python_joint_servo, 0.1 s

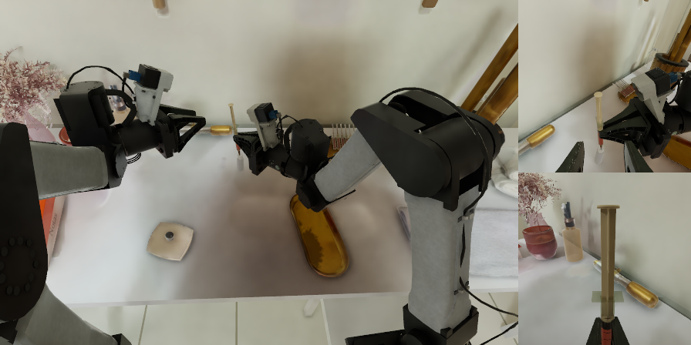R joints 22 121 47 68 -24 -1, 447 24 106, 69 72 -8, 72 -70 -2, 9. L joints 4 95 48 31 62 5, 408 111 198, 51 -85 -13, -84 -52 16, 34. Camera -45 57 558, 64 -11 -76, -13 -99 4
right.servo_j([0.381, 2.105, 0.826, 1.186, -0.415, -0.021])
right.gripper.move(0.009)
left.servo_j([0.070, 1.656, 0.831, 0.537, 1.086, 0.092])
left.gripper.move(0.034)

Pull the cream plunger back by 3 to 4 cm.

right.servo_j([0.379, 2.010, 0.848, 1.134, -0.416, -0.027])
right.gripper.move(0.000)
left.servo_j([0.133, 1.555, 0.706, 0.500, 1.169, 0.171])
